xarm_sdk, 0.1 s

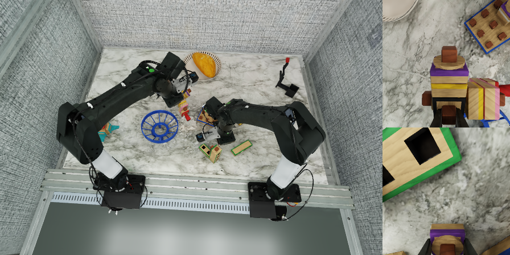R 210 -102 23, 1 -1 -100, 95 30 1, 30. L 314 99 183, 40 -19 -90, -80 -55 -24, 13. Camera -173 11 865, 46 3 -89, 6 -100 0
right.set_servo_cartesian([210.2, -101.5, 22.9, 179.6, 0.6, 107.5])
right.set_gripper_position(275)
left.set_servo_cartesian([313.9, 98.6, 182.8, -164.9, -21.7, -61.0])
left.set_gripper_position(117)

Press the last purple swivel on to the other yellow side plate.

right.set_servo_cartesian([211.4, -102.4, 33.5, 179.9, 0.4, 106.3])
right.set_gripper_position(0)
left.set_gripper_position(0)
